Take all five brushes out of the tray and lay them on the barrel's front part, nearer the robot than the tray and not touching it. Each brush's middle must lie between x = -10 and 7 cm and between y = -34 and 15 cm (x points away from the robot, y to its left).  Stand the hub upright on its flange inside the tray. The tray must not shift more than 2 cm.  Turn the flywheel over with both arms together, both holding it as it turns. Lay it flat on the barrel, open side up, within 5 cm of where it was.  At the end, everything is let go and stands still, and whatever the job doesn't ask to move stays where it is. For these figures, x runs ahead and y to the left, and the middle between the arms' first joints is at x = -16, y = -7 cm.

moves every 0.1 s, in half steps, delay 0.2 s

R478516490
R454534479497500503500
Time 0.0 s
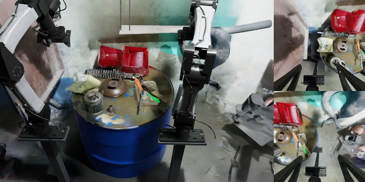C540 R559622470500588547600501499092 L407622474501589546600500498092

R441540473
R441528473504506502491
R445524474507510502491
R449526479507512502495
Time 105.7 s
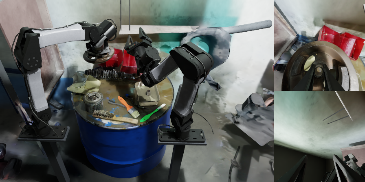C540 R497611486482455587425564518067 L448643494485568571596492528024

R563560519489532475500 L522556491504494510490
R568562522486534475500 L518560490505494512490
R588564523486540475500 L519568491505494514490
R568558519487534477500 L508556490503494516490
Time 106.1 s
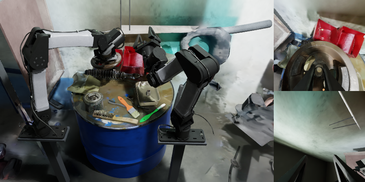C540 R508610486490453588427564525067 L457652494487568572596491525024

R566558519486534475500 L506562489503496516490
R570560521484536477500 L501566489505496514490
R587558522484540477500 L503574489505496517490
R566558519483534478500 L495560491505494517490
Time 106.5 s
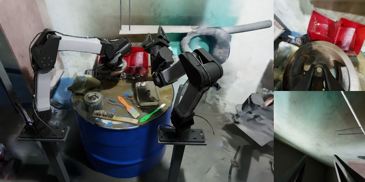C540 R520609486499451587430563534067 L464662493488568573597492523024

R564558520481536479500 L488566489505494517490
R571560522481538479500 L481570488505496517490
R584560524478542479500 L478574490506496519490
R570562524478538479500 L475564490505496520490
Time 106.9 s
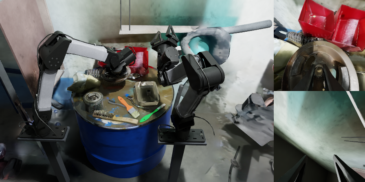C540 R531607486509449586434562544067 L468673493489567573597493521024

R556558520480534481500 L471548491505494520490
R550562522477532480500 L467528490505494517490
R551560521478532482500 L465514491506494516490
R547560522477530483500 L465510491506494516490
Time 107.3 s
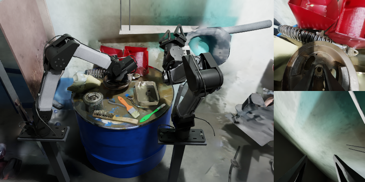C540 R542606487519448584440562551067 L470684493488567573598495521024

R538558522477528483500 L462512488506494519490
R534558520477526483500 L460514488503494521490
R532558520478526485500 L458518486502494523490
R530556521478526485500 L457520485502494523490
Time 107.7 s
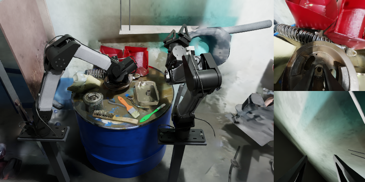C540 R547606487524448582444562555067 L471684493490566574597491521024

R530556521478526485500 L457518485502494523490
R533556522478526485500 L457518485502494523490
R529556523478524485500 L458514486502494523490
R520556522478522485500 L458512486503494521490
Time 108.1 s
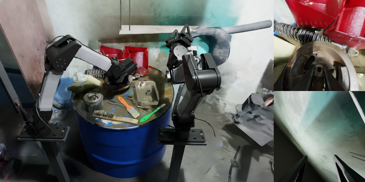C540 R550606487526448581446562557067 L470686493490566574598492521024

R514556522477520486500 L458510486503494521490
R514556522477520486500 L458508486502494520490
R514556522477520486500 L458508486500494521490
R514556522477520486500 L457508485500494521490
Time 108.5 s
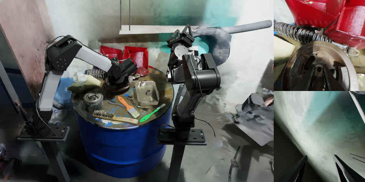C540 R552606487527448581447562558067 L470686493490566575598492521024

R514554522478518487500 L461508487500494521490
R513550518481516490500 L465504488500494518490
R512536511486514494500 L474500492499496514490
R508518503493510495500 L481500493498496510490
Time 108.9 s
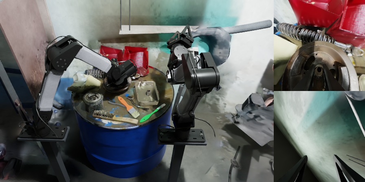C540 R552609489528452583451567556067 L468687493486565575598496521024

R506504500500506497500 L486500494498498507490
L490500495
R500496497 L493498498
R500492494 L494496500
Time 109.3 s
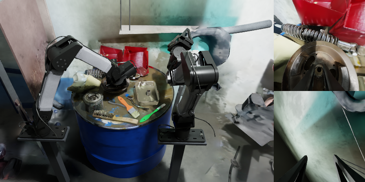C540 R553613490531455584456572554067 L466688492483565574597500522024

R499494496 L496496501
R499496499 L496496501
L496496501
L496494501
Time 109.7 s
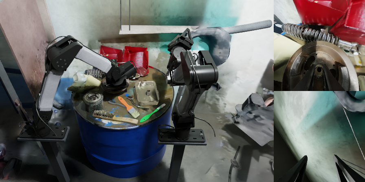C540 R553613490531454583457571555067 L466688491483565574597501522024

L497494503
L497494503
L500494503
L498494504
L498504504503498503490
L498516504500498506490
L497524503500498506490
L497530503498498507490
L500534503498500510490
L500536503498500510490
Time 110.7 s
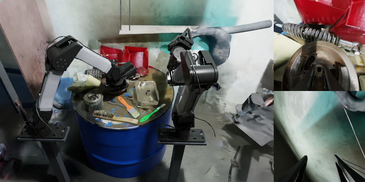C540 R553612490531454583457571556067 L465688491482565574597501523024

L501526504498500507523
L503516506500500506523
L504514504500500503519
L500556479478506506500
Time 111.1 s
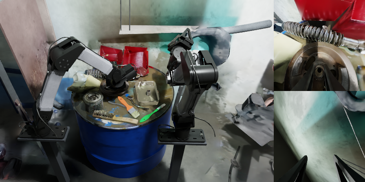C540 R553613490531454583456571556067 L465688493479561576597503524035

L493590466464510511500
L494604460458512511500
L496574460461514505500
L496544460466514498500
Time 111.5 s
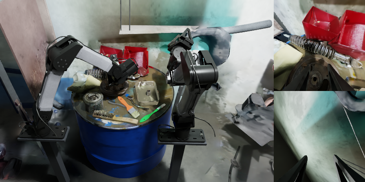C540 R553613490531454583456571556067 L466680497477551583596496528045

L488504460463518498500
L482462459459520496500
L468432459458522495507
L456428457456522496507
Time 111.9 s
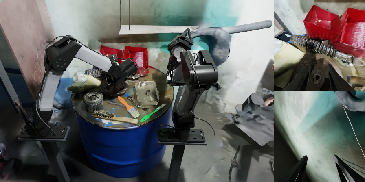C540 R553613490531454583456571556067 L464678496478553582596498527045

L440440457458520498506
L432452454456518499500
L429460451458518498500
L425466446461518495500
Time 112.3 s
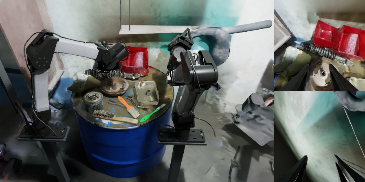C540 R553613490531454583456571556067 L456658493481556580597496526053

L424470445465516494500
L422476443466514493500
L419486443466512493505
L419494443468512491505
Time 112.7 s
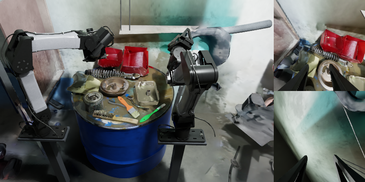C540 R553613490531454583456571556067 L441642491482558579596492527054

L453520451466514493500
L489542458466520495500
L519562470465522497500
L528568475465522497500
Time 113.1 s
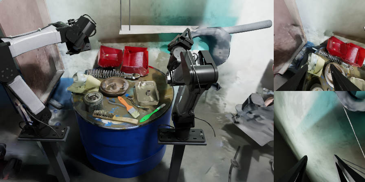C540 R553613490531454583456571556067 L426630487480557579594488532059

L528564477468522497500
L527564479468520497500
L526558482471518494500
L526546484476516492500
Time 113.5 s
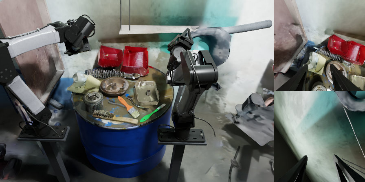C540 R553613490531454583456571556067 L426632485481560578595491531059

L529534487481514490500
L526522490486512491500
L522512494492508491500
L516504497495506491500
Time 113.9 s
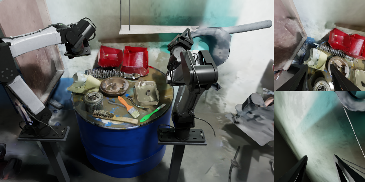C540 R553613490531454583456571556067 L427637484483567573596494527059

L511500498497504494500
L506498500
L501496501
L501494501
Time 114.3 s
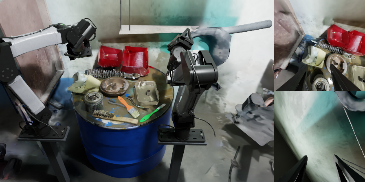C540 R553613490531454583456571556067 L429639483488570570597492524059

L500494503
L499494501
L500494503
L500494503
L500494503
L500494503
L500494503
R479510495489496488500 L500494503
R459522491479494476500 L499494501
R443530484472492463500 L499494501
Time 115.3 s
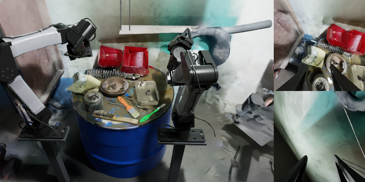C540 R553613490531454583456571555067 L429639483488570570597492524059

R433536477468492456500 L499496501
R433548479466492450500 L499494501
R436556482466492447500 L499494501
R440560484466492444500 L500496503
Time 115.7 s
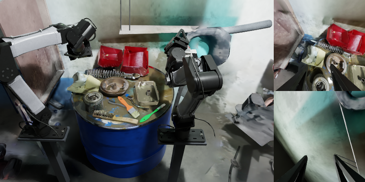C540 R545614488521459589464582546067 L429639483488570570597492524059

R440560484468492443500 L500496503
R440558481470490443500 L499496501
R440560481472490442500 L499496501
R444564483473488441500 L500496503
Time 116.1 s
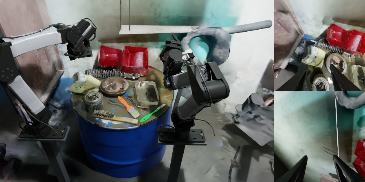C540 R536620486506469595483593532067 L429639483488570570597492524059

R446564482476488441500 L500496503
R449564482476488441500 L501496501
R449562479479486441500 L501496501
R453560480481486439500 L501496501
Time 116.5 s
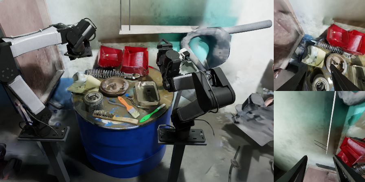C540 R527626484492480598506598520067 L429639483488570570597492524059

R456558481482486441500
R456554481485484441464
R456548481486482443464
R459540481489482443482
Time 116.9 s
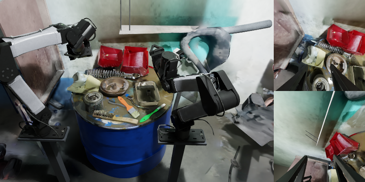C540 R519635482480495598530595511059 L429639483488570571597492524059

R460532482492480446500
R461522484494480446500
R463520485496480447500
R463520485496478447500
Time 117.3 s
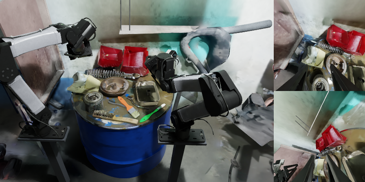C540 R512644479470512595553584507032 L429639483488570571597492524059

R465526485494478446500
R468532488492476446500
R468536488492476446500
R468536488490474447500
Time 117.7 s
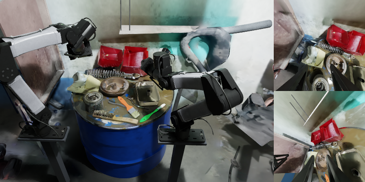C540 R506649477463524590571570510032 L429639483488570571597492524059

R468536486491472449500
R470534487491472449500
R472536487493472450500
R474536489491470451500
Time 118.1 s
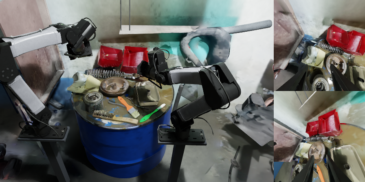C540 R501655475459541582584552516032 L429639483488570571597492524059

R477536489491470451500
R477534489490468453500
R475534487490466453500
R478536485488466454500
